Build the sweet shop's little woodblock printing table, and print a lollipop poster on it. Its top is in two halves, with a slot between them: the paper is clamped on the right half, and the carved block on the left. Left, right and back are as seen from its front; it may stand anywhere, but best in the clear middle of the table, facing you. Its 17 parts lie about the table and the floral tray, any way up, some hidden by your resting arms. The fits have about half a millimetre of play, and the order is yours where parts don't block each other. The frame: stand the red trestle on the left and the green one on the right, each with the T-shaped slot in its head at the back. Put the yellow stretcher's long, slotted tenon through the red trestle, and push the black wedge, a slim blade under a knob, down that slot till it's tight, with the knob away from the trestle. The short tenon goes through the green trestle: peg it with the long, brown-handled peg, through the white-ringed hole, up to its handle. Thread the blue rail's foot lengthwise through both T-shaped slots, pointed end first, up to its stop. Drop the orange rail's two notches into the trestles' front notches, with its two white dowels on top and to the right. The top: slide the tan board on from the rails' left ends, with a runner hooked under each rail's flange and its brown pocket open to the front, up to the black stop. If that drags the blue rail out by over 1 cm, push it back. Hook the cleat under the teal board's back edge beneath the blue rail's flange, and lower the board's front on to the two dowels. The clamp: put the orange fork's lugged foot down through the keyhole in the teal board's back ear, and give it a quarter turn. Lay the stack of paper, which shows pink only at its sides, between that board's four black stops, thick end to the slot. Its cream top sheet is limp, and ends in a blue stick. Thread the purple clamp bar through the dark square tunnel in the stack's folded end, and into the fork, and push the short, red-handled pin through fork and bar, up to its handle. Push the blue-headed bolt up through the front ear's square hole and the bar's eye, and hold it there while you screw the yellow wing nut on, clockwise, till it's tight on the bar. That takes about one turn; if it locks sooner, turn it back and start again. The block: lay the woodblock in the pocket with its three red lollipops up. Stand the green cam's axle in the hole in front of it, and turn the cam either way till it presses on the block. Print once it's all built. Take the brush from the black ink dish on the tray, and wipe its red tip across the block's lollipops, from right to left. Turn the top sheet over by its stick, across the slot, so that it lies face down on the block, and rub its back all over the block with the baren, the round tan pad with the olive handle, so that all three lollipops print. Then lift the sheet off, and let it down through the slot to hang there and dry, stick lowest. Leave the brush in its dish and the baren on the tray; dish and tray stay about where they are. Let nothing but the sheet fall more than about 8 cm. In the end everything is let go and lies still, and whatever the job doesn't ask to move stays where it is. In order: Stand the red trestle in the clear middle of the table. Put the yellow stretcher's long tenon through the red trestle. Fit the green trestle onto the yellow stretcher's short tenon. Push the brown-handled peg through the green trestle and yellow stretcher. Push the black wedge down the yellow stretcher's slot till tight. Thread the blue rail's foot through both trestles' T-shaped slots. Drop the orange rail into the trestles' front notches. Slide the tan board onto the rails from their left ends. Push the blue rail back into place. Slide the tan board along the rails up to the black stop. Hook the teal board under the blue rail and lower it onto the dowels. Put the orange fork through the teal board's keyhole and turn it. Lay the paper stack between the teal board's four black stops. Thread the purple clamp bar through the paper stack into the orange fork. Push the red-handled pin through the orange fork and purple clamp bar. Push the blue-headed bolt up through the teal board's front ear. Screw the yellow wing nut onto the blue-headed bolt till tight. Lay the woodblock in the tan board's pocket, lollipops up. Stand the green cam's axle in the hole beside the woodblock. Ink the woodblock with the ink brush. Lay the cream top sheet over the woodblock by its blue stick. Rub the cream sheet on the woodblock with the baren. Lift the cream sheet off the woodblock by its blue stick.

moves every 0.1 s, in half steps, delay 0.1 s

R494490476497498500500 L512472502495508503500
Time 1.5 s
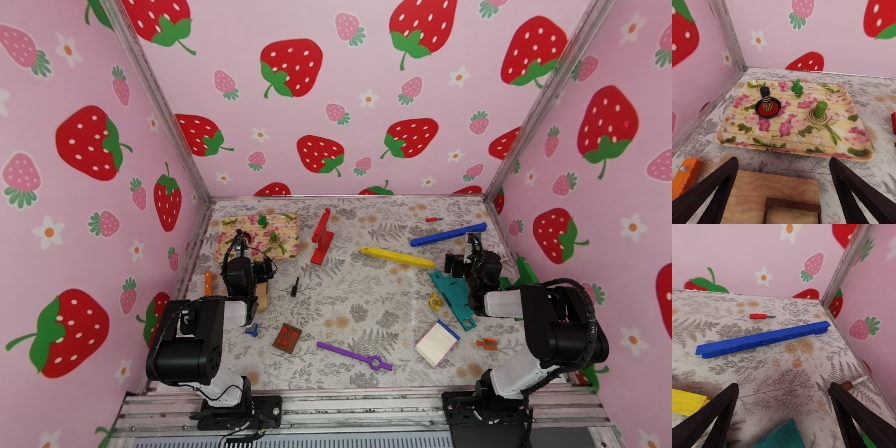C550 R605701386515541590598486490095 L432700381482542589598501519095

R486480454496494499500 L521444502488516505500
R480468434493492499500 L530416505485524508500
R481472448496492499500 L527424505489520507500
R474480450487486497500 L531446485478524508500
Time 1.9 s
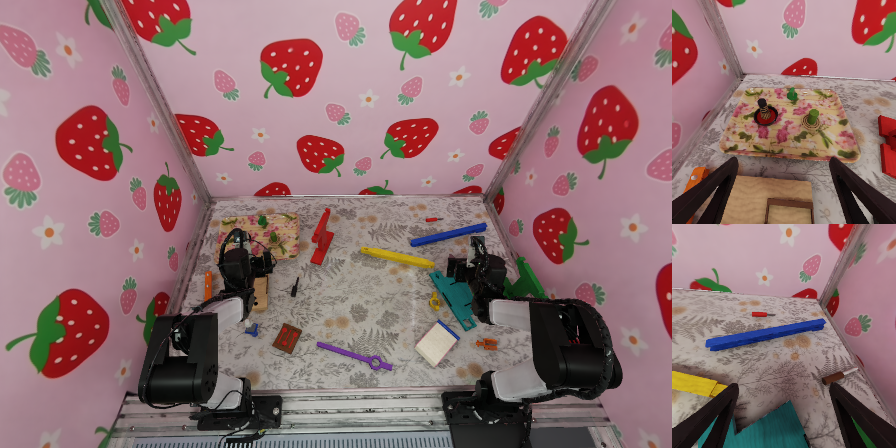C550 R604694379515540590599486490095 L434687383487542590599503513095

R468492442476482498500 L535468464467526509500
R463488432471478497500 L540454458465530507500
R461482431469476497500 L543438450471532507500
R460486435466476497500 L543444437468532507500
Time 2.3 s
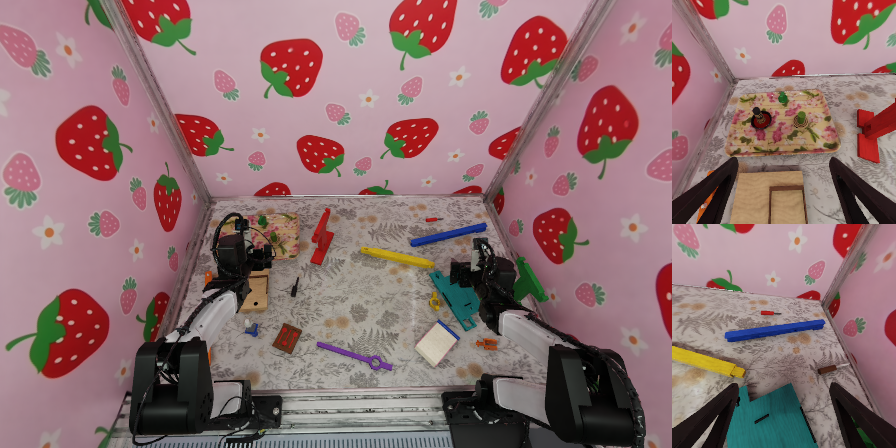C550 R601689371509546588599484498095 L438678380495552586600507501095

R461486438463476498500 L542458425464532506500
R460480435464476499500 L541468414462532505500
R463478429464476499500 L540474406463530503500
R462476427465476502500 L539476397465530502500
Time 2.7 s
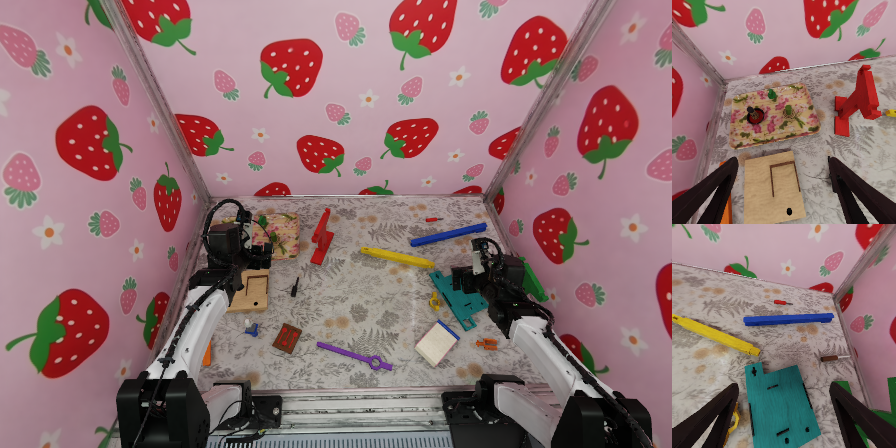C550 R596684363501558582598484510095 L443669371505562578599509487095

R469484440470480501500 L533484418472524502500
R469484437472480502500 L528488417473524501500
R469480432472478502500 L529490409473524501500
R465466426473476504500 L531484398473526498500
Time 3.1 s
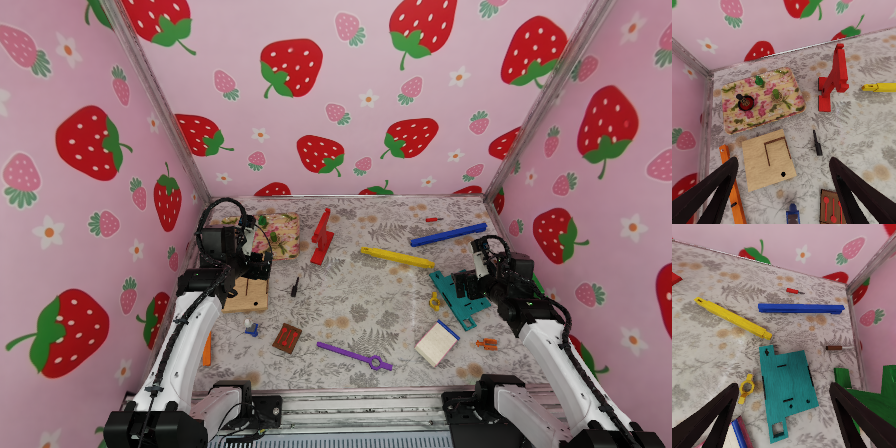C550 R593680355495568573597486519095 L447666360512572568597507476095

R469466440482480503500 L526480417480522499500
R468468439479480503500 L525486414480522499500
R468474436478480505500 L525498411479520498500
R468468436478480505500 L525500408479520498500
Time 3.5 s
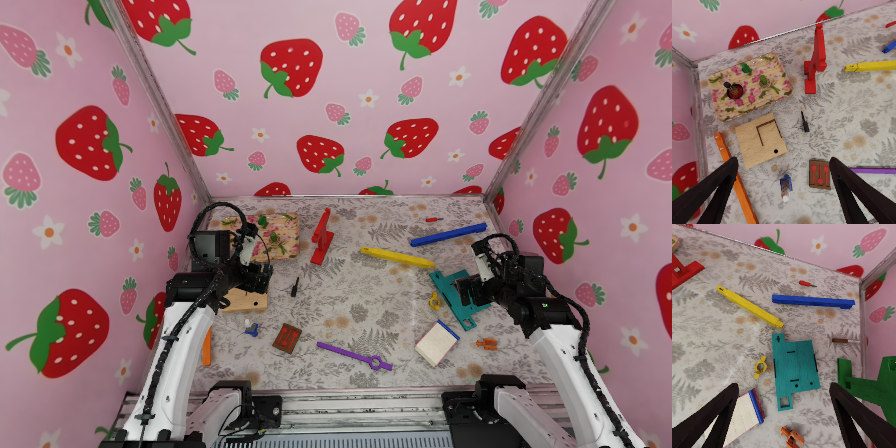C550 R590674347489574567595489528095 L449664348518578560594504467095

R471468441481482505500 L522494414483518499500
R475480453485486503500 L519492437488516498500
R474480465486486504500 L514494459491512498500
R474478475488486505500 L509496476494508498500
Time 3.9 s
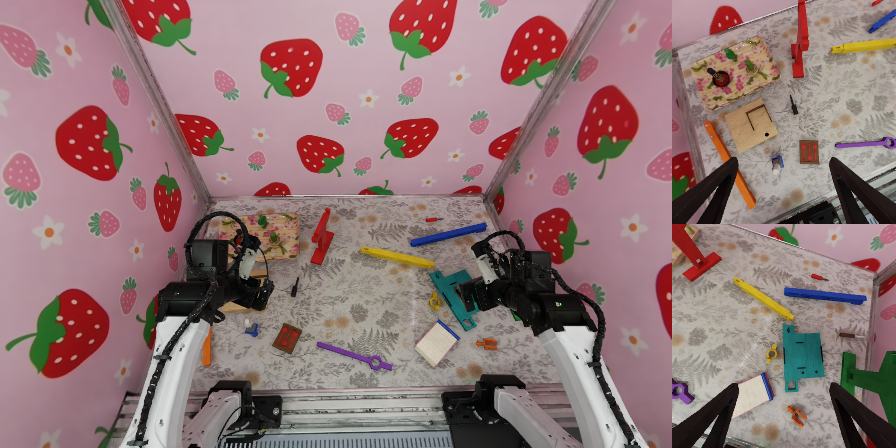C550 R587670341484578560594493534095 L451664339521581554592501462095

R474472484489486507500 L507494485497506497500
R475474487491486505500 L506492490
R475480487491488505500 L506492490
R478482486492488504500 L505492494
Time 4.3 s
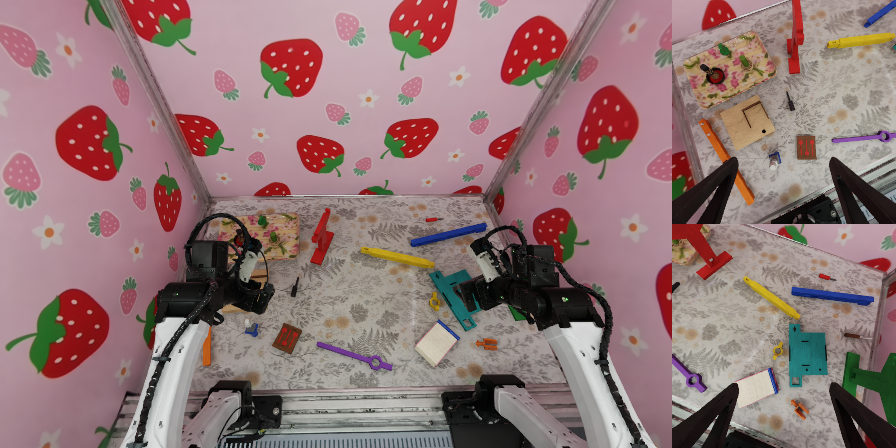C550 R585666341480580557592496538095 L452664338523582553592500460095

R479480488493488505500 L502494494
R481476489493490505500 L501496496
R481478489496490505500
R483486489496492505500
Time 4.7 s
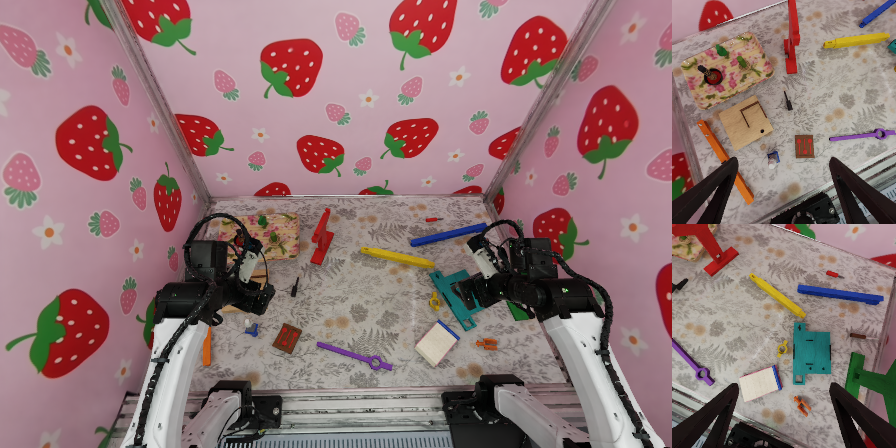C550 R583665341478582553591498541095 L453663337524582552591499459095

R488492487497492503500
R491492489497494503500
R491492492499494502500
R490490494
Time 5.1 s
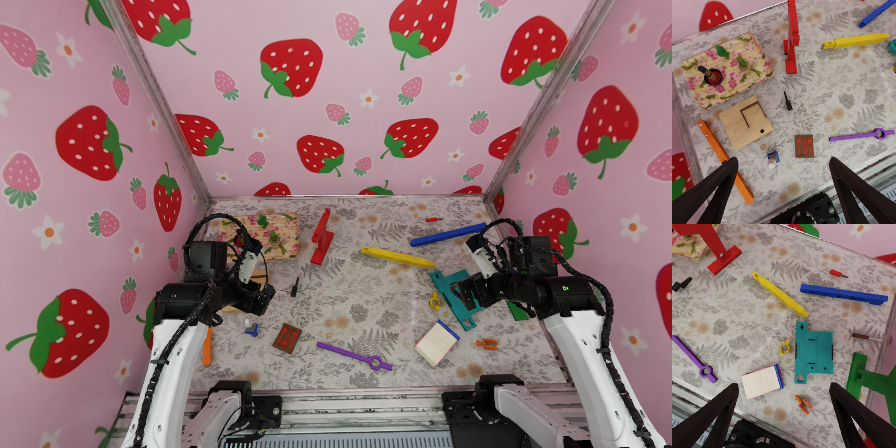C550 R583665340477582552591499542095 L453663337524582552591499459095

R491492495
R495496496
hold
hold
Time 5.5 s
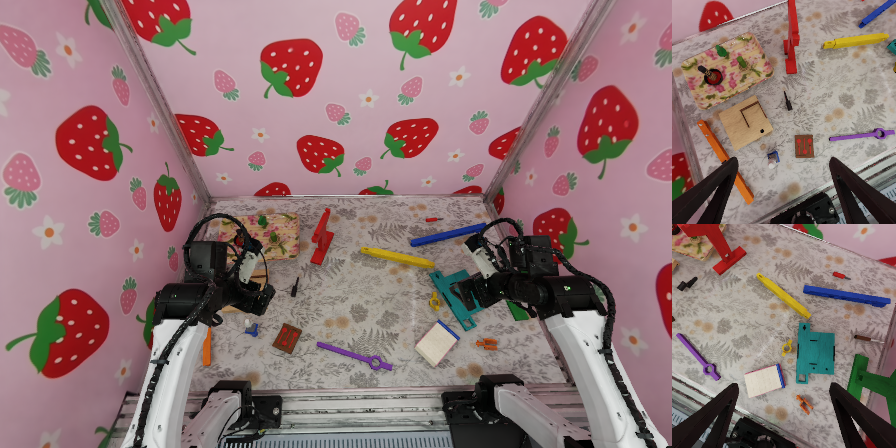C550 R581664339476582551590499544095 L453663337524582552591499459095

hold
hold
hold
L507492529499498502460
L514484558497496503460
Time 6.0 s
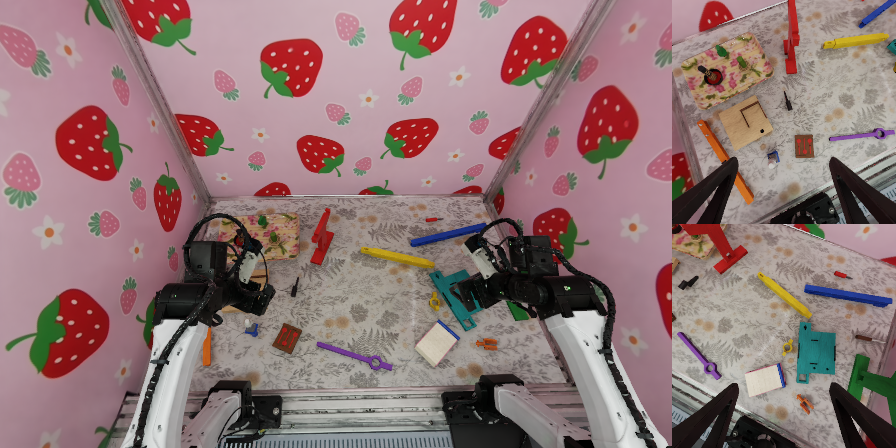C550 R581664339475582551590500544095 L453663337524582553591500459075

L517478582497494503463
L519484592496492502482
L519490592496490502491
L525482589500490503500
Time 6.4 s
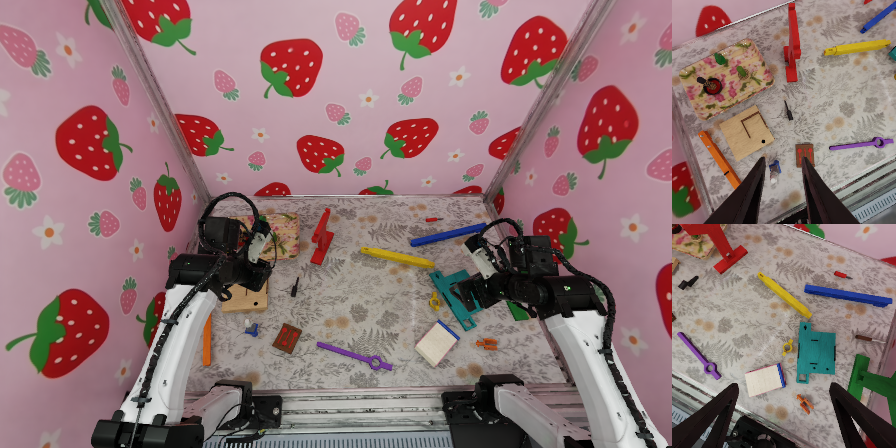C550 R581664339475582551590500544095 L457660350524584549591498458038

L529486590502490501500
L532496590500490503500
L532502587500488503500
L537508586500488503500
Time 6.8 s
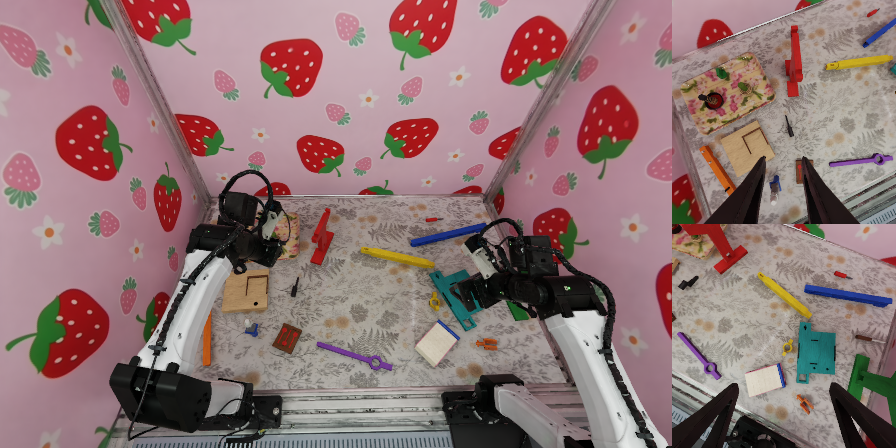C550 R581664339475582551590500544095 L463659364522585548592499460038

L539512585500488503500
L539516585500490503500
L540524583500490503500
L542530580500490503500
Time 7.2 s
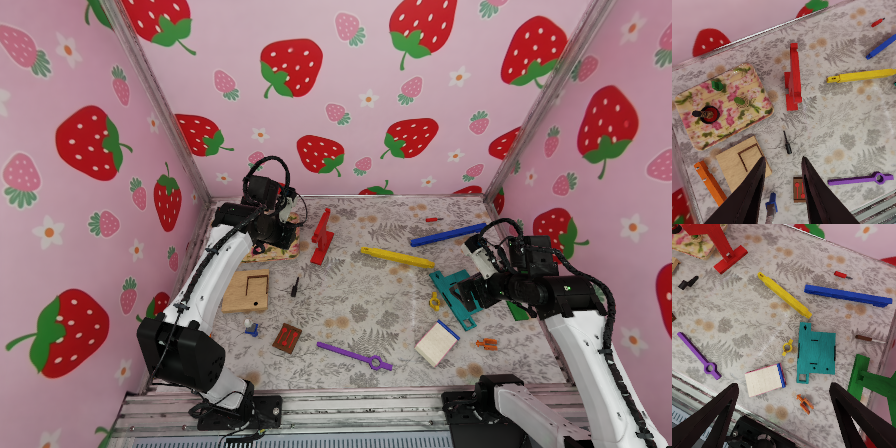C550 R581664339475582551590500544095 L470661376521585547592499461038

L544534579500490503500
L545540574500490503500
L543544573502490501500
L540546568500490503500
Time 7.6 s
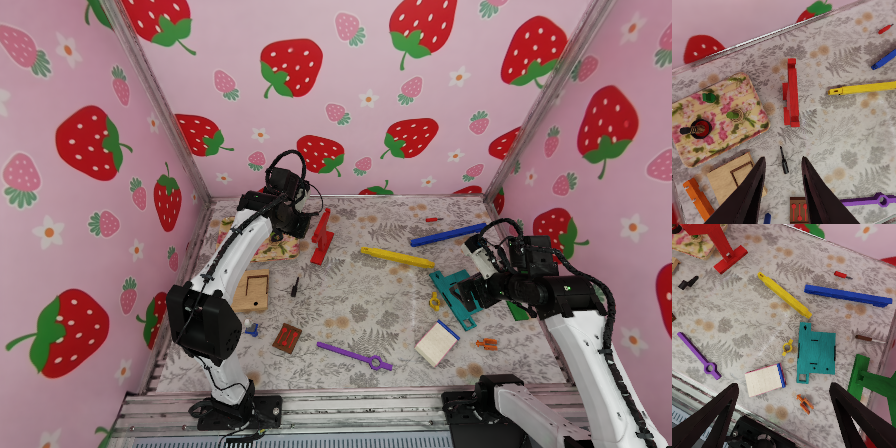C550 R581664339475582551590500544095 L478667387520586547593499463038

L529534553502492501500
L525532545503492503500
L519528537503492503500
L522528536503494503500
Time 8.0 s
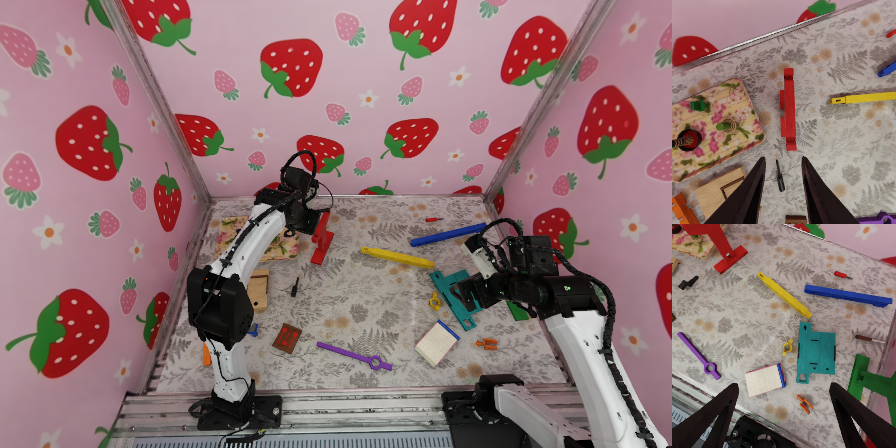C550 R581664339475582551590500544095 L482672393519586547593499464038

L520530535500494503500
L517530530500494503500
L512526526500494503500
L510524522500494503500
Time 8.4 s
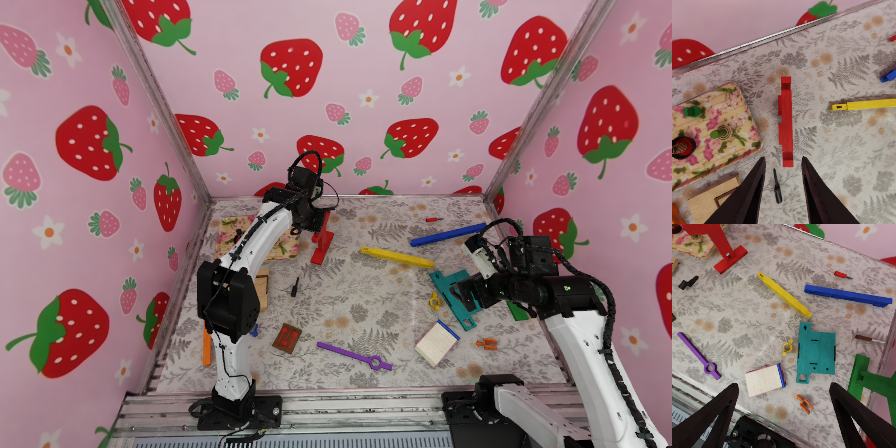C550 R581664339475582551590500544095 L485675396518587546594499465038

L510522522502494504500
L510524522
L512526520
L507522519
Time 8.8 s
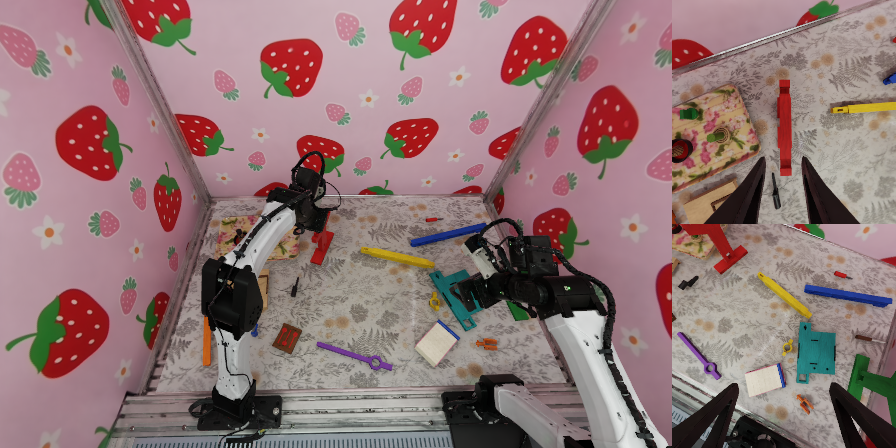C550 R581664339475582551590500544095 L486676398518587547594499466038

L504516517
L502514513
L501512511
L501514511
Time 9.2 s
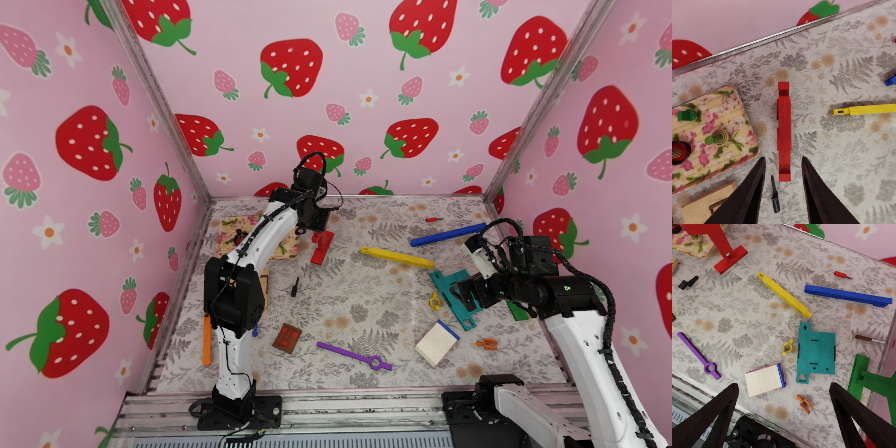C550 R581664339475582551590500544095 L487677398518586547594499466038

L501514508
L501512508
L502510504
L500504503
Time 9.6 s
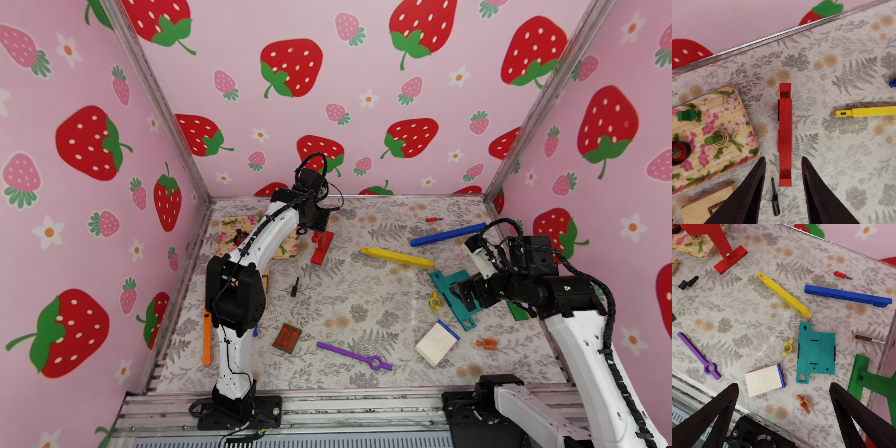C550 R581664339475582551590499544095 L487678399516587547594501467038

hold
hold
hold
L505520509
L509536518500502497500
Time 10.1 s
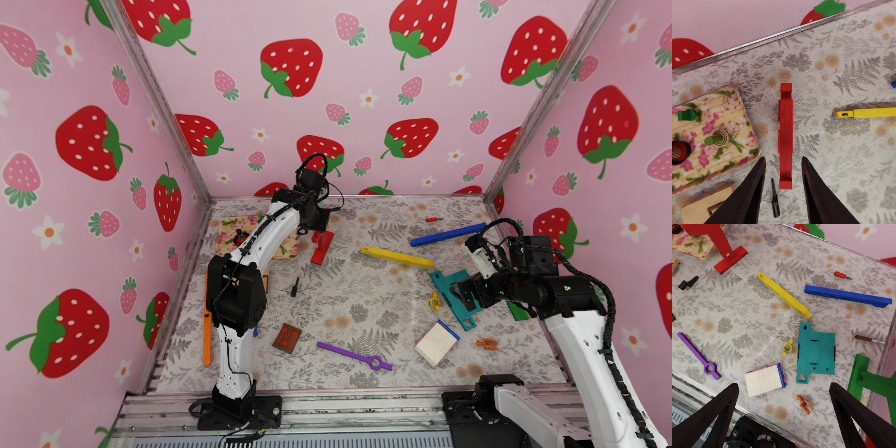C550 R581664339475582551590499544095 L487679400516586548595501468038

L510544519
L510548516
L507544511
L505540509
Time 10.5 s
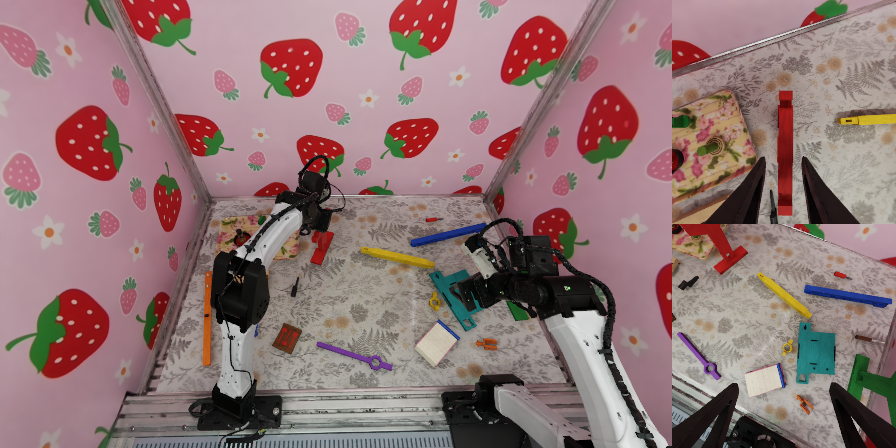C550 R581664339475582551590499544095 L489683404516586549595501468038

L503536505
L502532501
L500530500
L500532500
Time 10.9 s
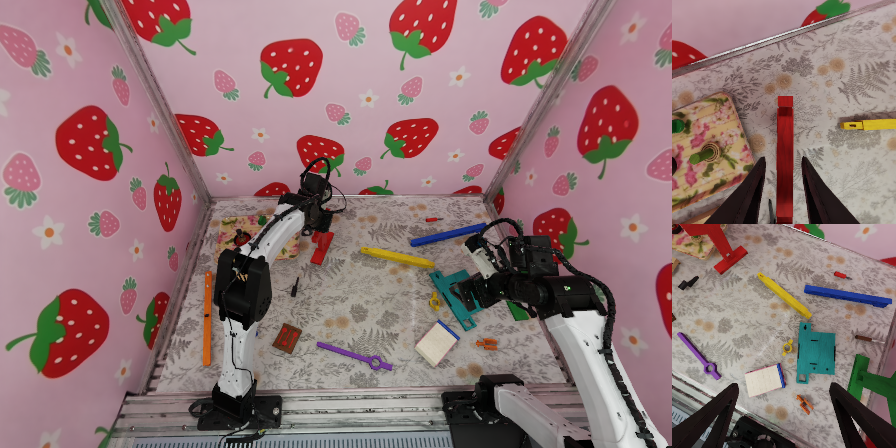C550 R581664339475582551590499544095 L489686406516585550595501468038

L502534501494502500500
L500536500493502499500
L498530496493502499500
L498520496
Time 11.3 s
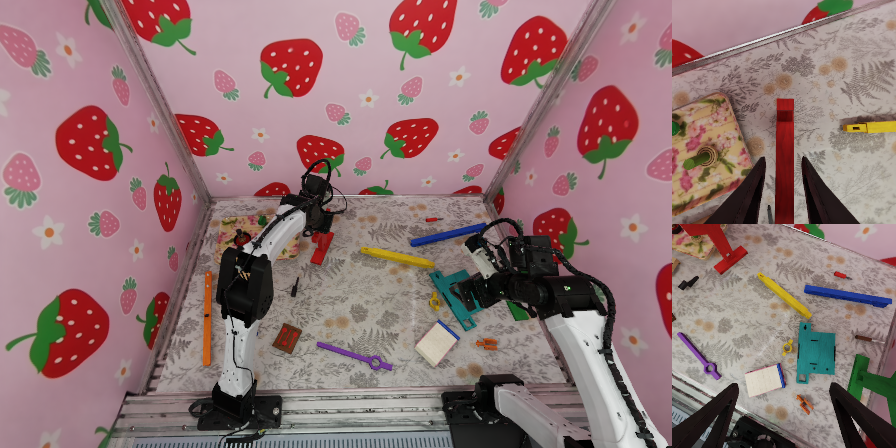C550 R581664339475582551590499544095 L490689407516586549595501468038

L497512495
L497512495
L498512493
L498512493
L498512493
L498510493
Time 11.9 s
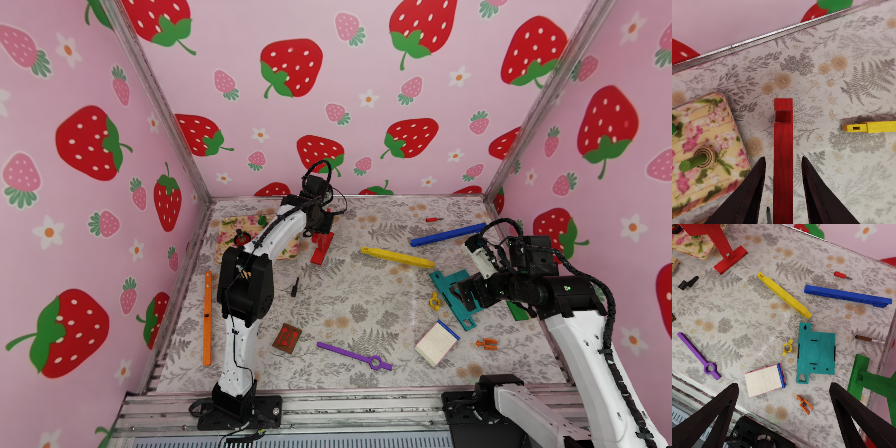C550 R581664339475582551590499544095 L490690406517586548594500467038

L500508494
L500504497
hold
hold
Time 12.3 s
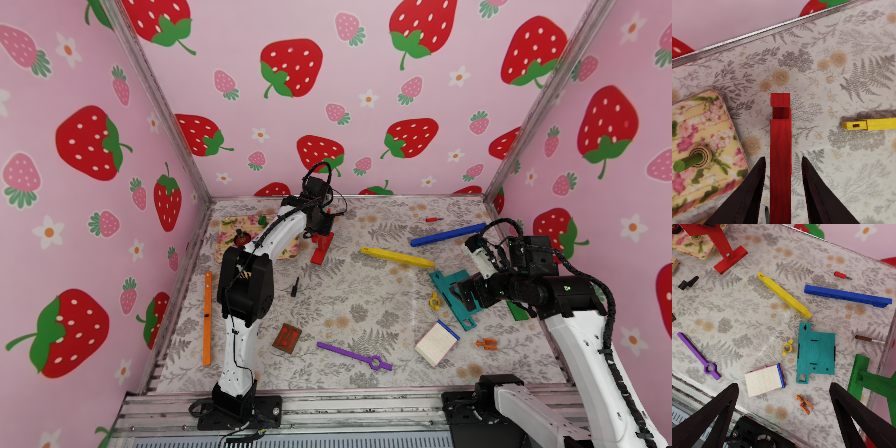C550 R581664339475582551590499544095 L490691406517587547594499467038

hold
L498500499502500501462
L497500500502500501462
L500498500502500501485
L500498500500500500485
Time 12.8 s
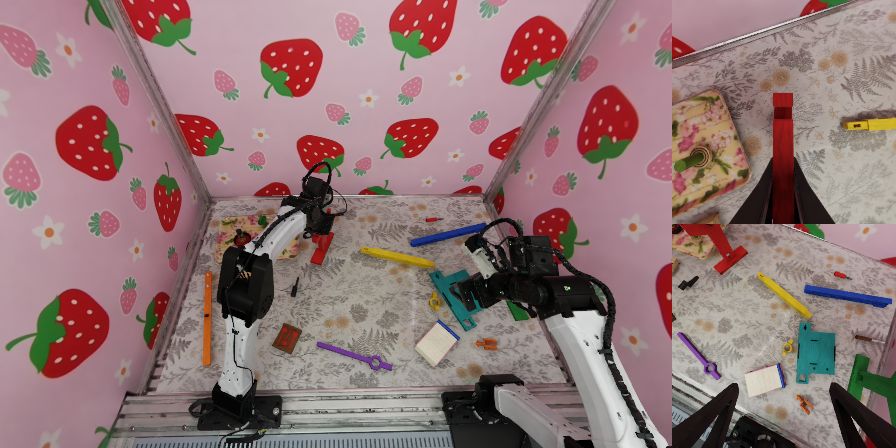C550 R581664339475582551590499544095 L490691406517587547594500467016

L500500500500500500484
L500484500
L500468500
L500454500
L500440500
L502444504
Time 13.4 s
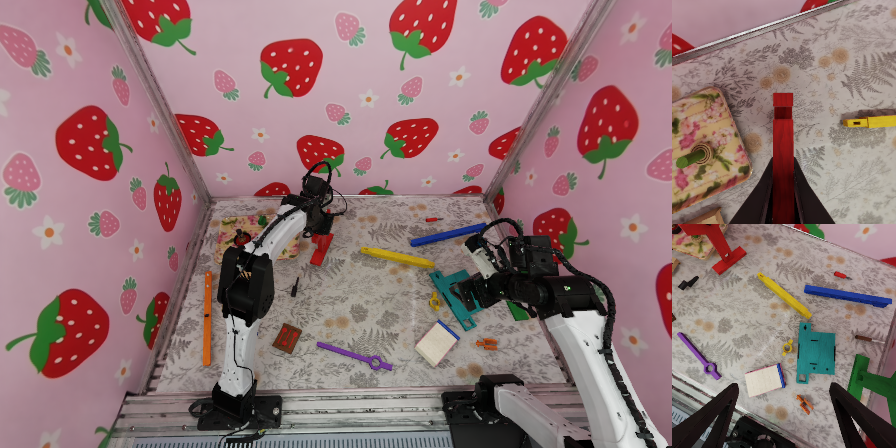C550 R581664339475582551590499544095 L490690404516588544594500467016

L504448508507500498490
L504456511508500496490
L504458514511500496490
L506458518511500496490
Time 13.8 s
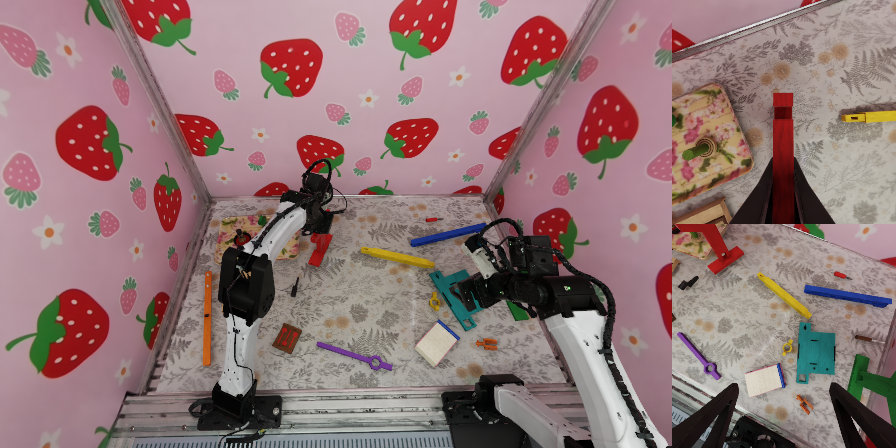C550 R581664339475582551590499544095 L489689403515589542594500467016

L507458519512500495490
L507462516511498496490
L504474511508498496490
L502484507507498498490
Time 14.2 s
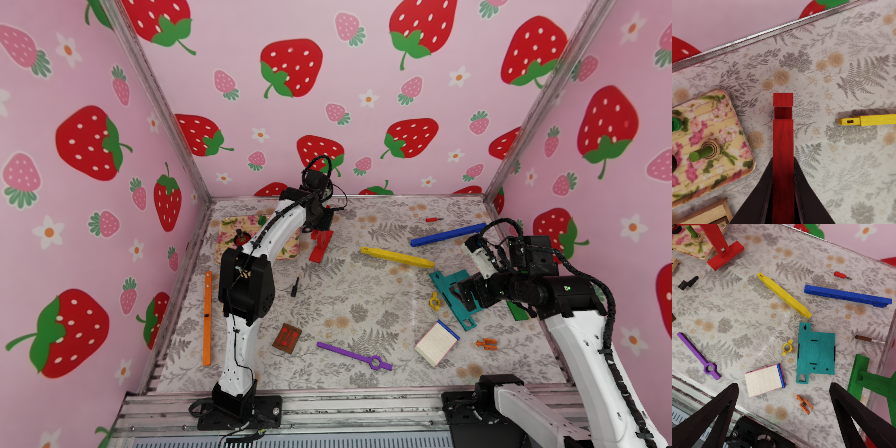C550 R581664339475582551590499544095 L490685405516588545594500467016

L500488506
L502488504
L500488503
L499490502
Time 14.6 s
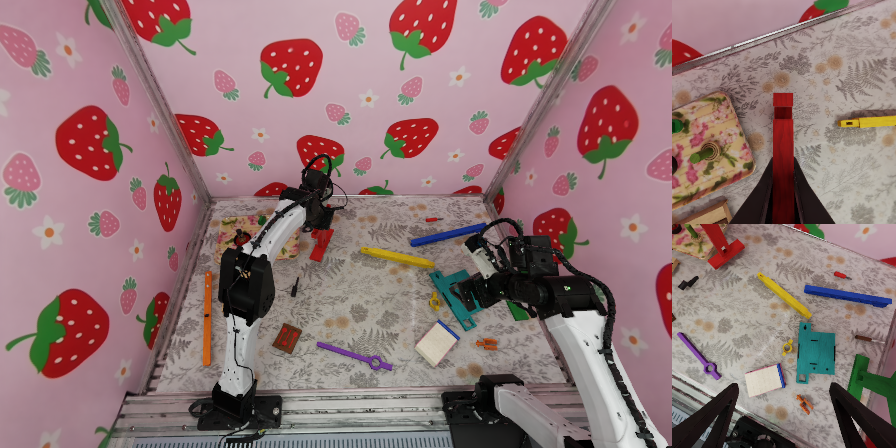C550 R581664339475582551590499544095 L490685406517587546594500467016

L498492499
L498494499
L498494496
L498494496
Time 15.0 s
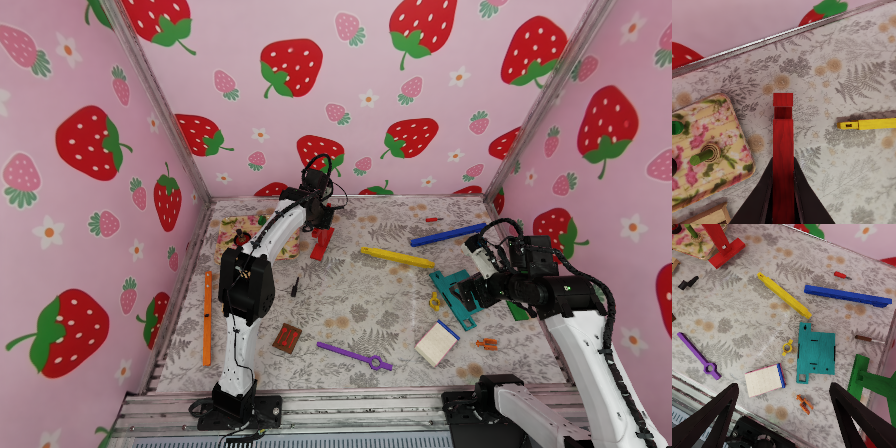C550 R581664339475582551590499544095 L490685406517587547594500467016

L498492496
L498490499
L498490499
L498494499
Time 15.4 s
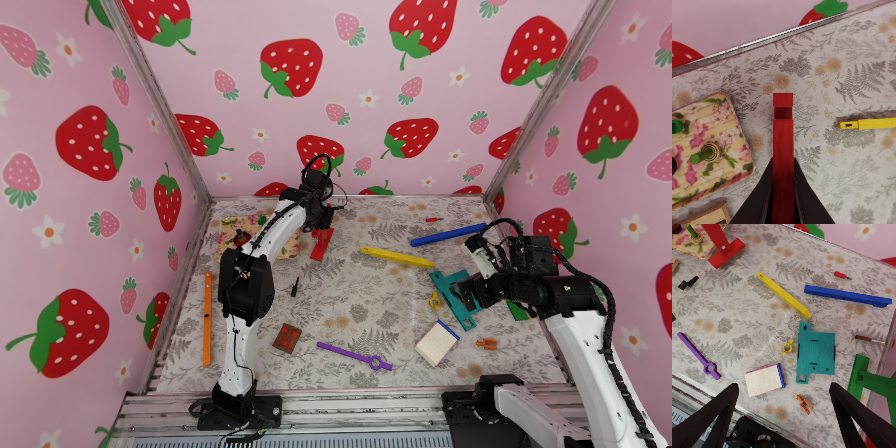C550 R581664339475582551590499544095 L490684406517586547594499467016

hold
hold
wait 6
L510498472497496500490
L522494446497490500490
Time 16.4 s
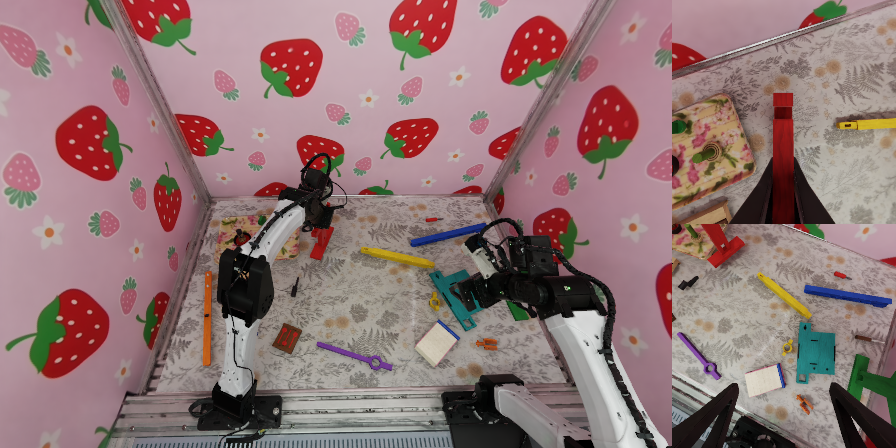C550 R581664339475582551590499544095 L490683406516586548595500468016

L533488423496486499490
L537482437500490497490
L532478440503486497490
L519484437501482498490
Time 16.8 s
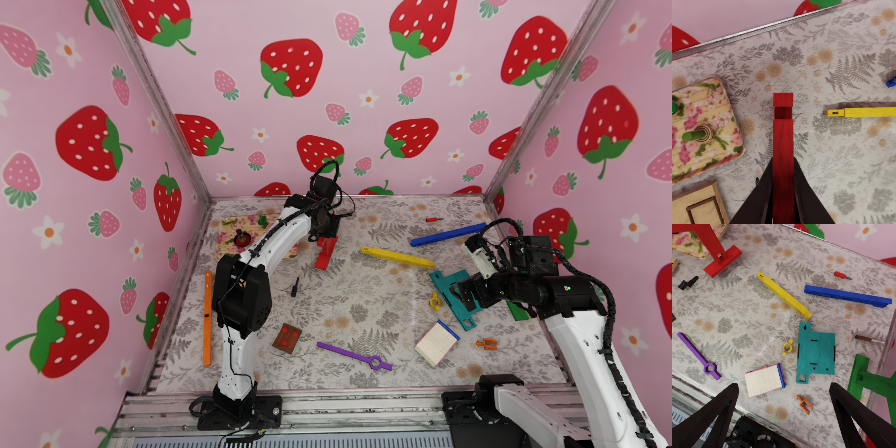C550 R581664339475582551590499544095 L496681394515587547596499471016

L513490425500478500490
L508492447502482501490
L509496440503482500490
L506504434503480500490
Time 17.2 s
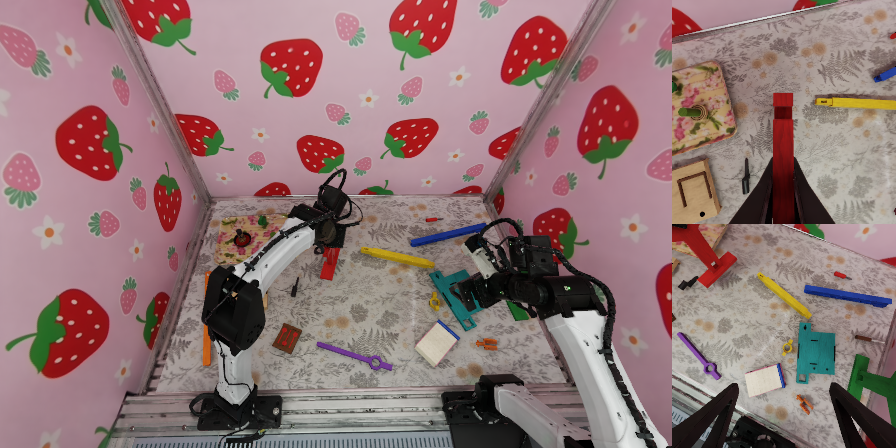C550 R581664339475582551590499544095 L498678383512587548598498478016

L500512419502476501490
L504508443503482500490
L500518450503480500490
L495532456504480501490
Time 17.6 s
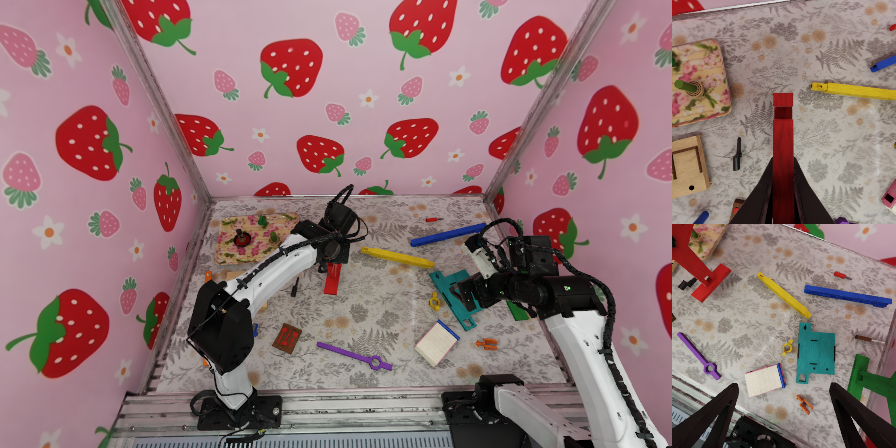C550 R581664339475582551590499544095 L500679370510587549599497485016

L490542453503480503490
L492540457502482504490
L498524475504486501490
L498522490507488501490
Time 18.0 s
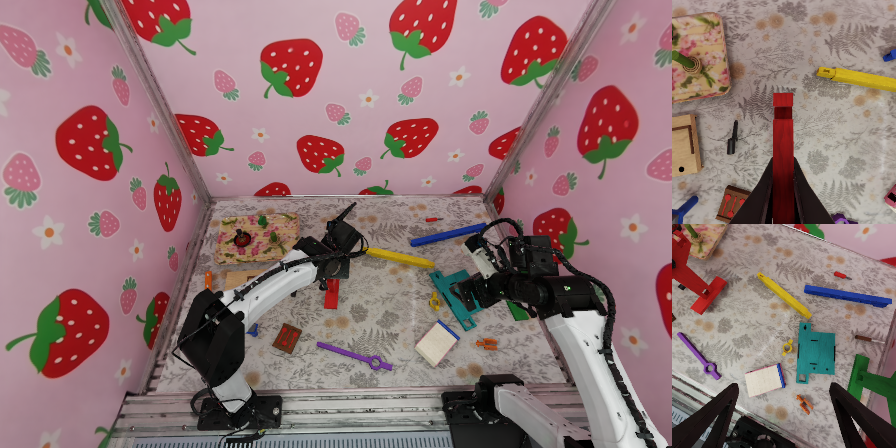C550 R581664339475582551590499544095 L499685362505588548600498492016

L496524499506490502490
L494528500505492504490
L497528500503494505490
L497528500503496505490
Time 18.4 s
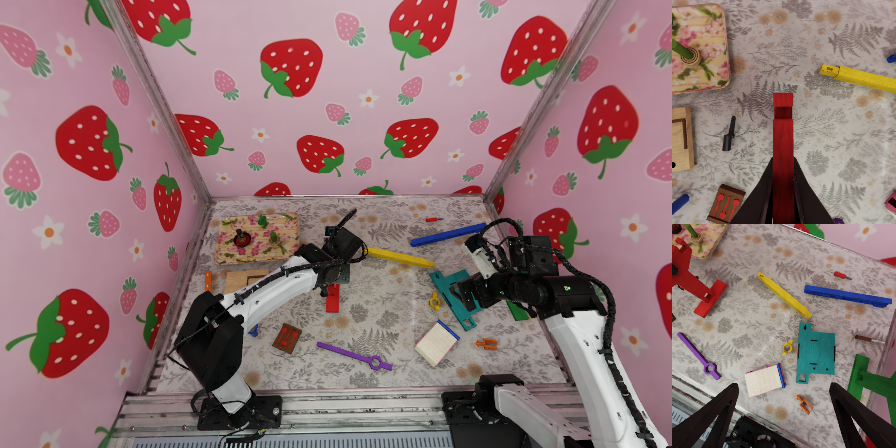C550 R581664339475582551590499544095 L498687361505587549600497496016

L497522500503496505490
L497522503502496504490
L497524503503498505490
L497526503503498505490
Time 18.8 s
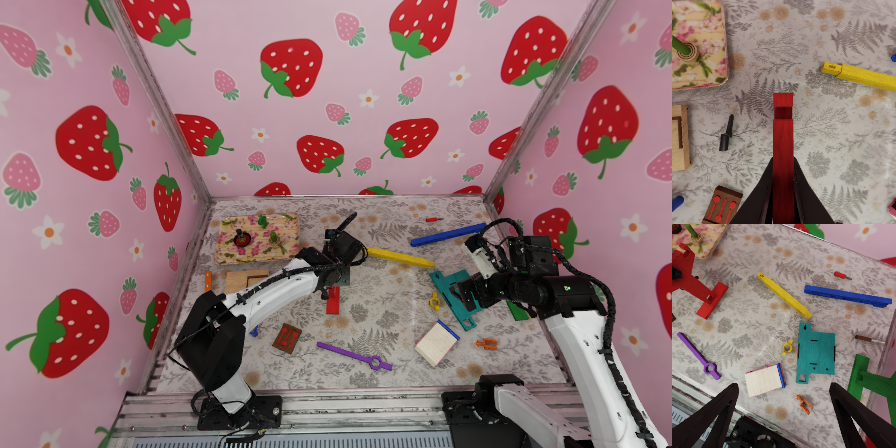C550 R581664339475582551590499544095 L499689361505587550600496496016

L496524502502498507490
L496518502500498506490
L497514503500498506490
L497514503500498506490
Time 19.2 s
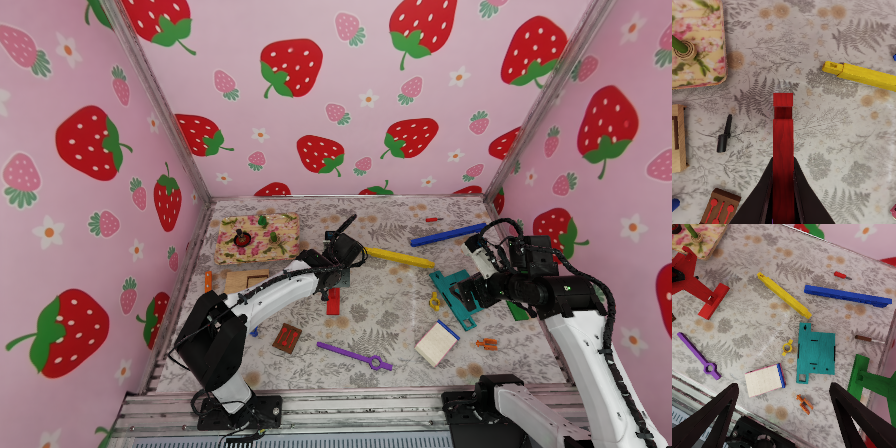C550 R581664339475582551590499544095 L499690361505586550600496497016

L496514502500498506490
L496514502502498507490
L496514502500500506490
L496514502
L496512502
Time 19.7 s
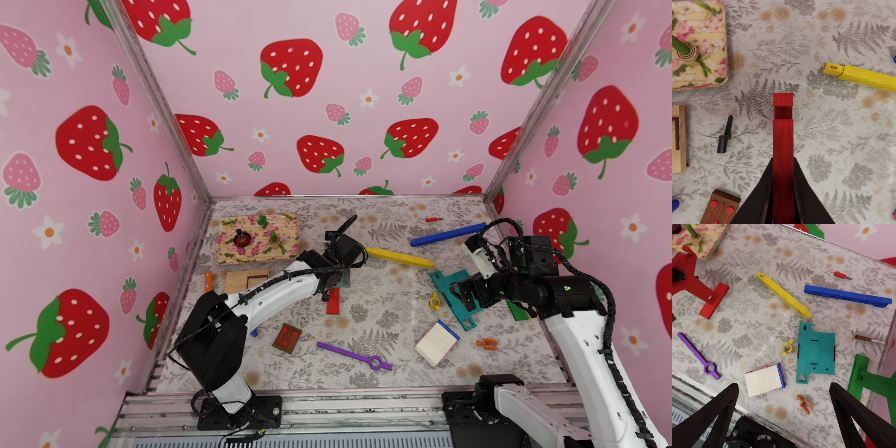C550 R581664339475582551590499544095 L498690361504586551600497497016

L497512500
L499510502
L497510500
L498508499
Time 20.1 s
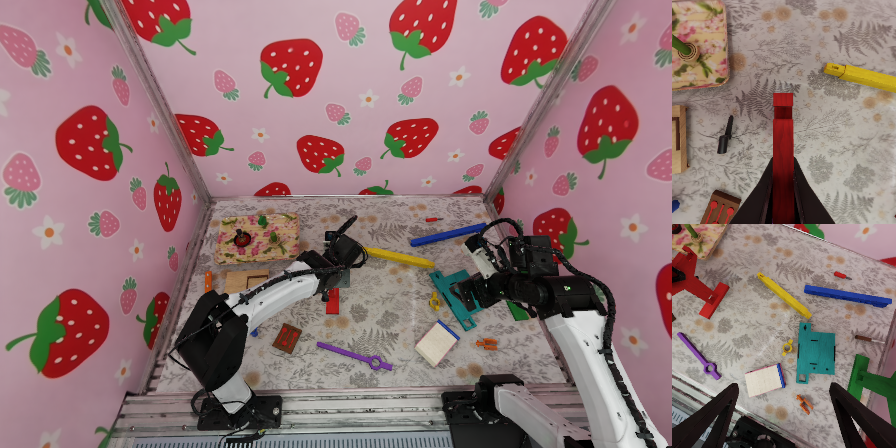C550 R581664339475582551590499544095 L498691361503586551600498497016

L498508499
L498508499
L498508499
L498508499
L498508499
L498508499
L498506499
L498506499
L498506496
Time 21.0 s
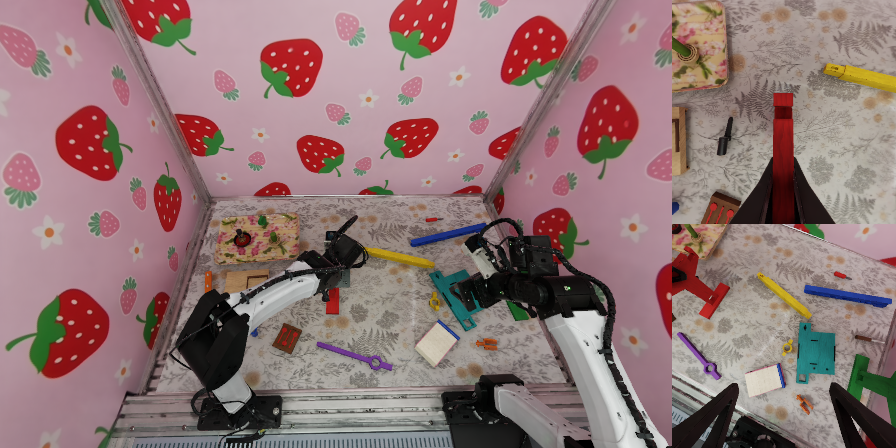C550 R581664339475582551590499544095 L499691361503585552600498497016

L498506496
R490506528500490500460 L498506496
R479512556499478502460 L498504496
R474514572500470503468 L498504496
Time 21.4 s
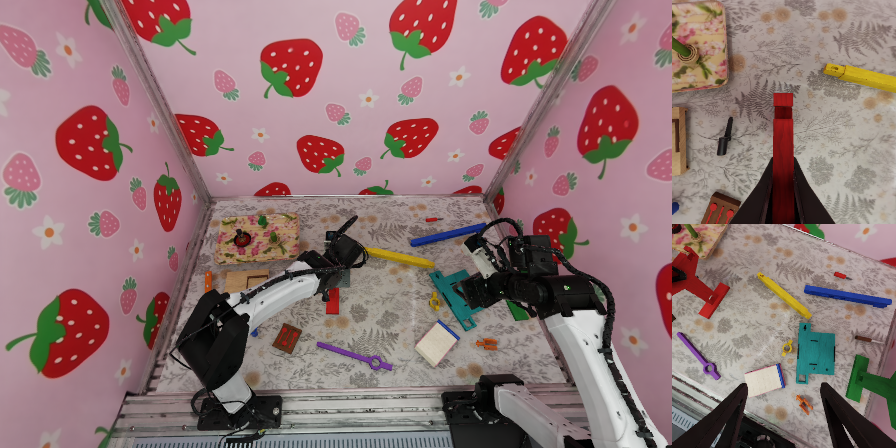C550 R581664341475583550589499546057 L499691361503585552600498497016

R469520584502464504487 L498504496
R465522583506460505493 L498504496
R467512577510462506500 L498504496
R466516578512460507500 L500504494
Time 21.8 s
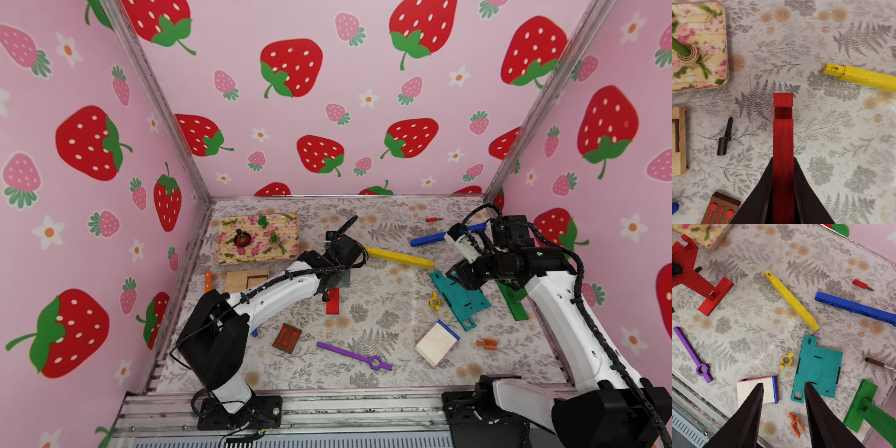C550 R577671354467585542580502560044 L499691361503585552600498497016

R468524578512460507500 L498504496
R468528575511460509500 L498504496
R469534574512460510500 L498504496
R468538572514460512500 L500504494
